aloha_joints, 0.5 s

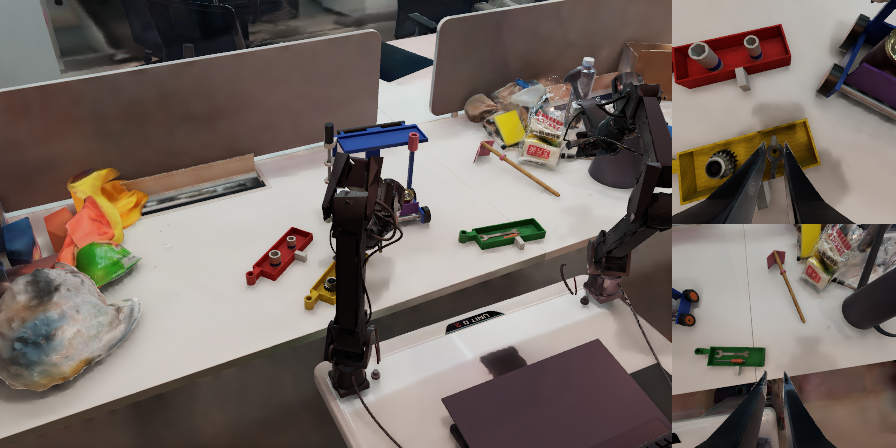R joints -32 52 64 -68 -16 -21, 214 -380 226, 56 -6 -82, -11 -99 0, 17. L joints -40 92 50 -28 -32 -58, 305 168 47, 53 22 -82, 40 -92 1, 19. Camera -663 619 930, 73 -32 -60, -40 -92 0
[-0.693, 1.606, 0.868, -0.487, -0.556, -1.006, 0.22, -0.554, 0.908, 1.114, -1.187, -0.276, -0.368, 0.19]

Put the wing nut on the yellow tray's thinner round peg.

[-0.691, 1.638, 0.843, -0.442, -0.545, -1.009, 0.04, -0.554, 0.908, 1.114, -1.187, -0.276, -0.368, 0.19]
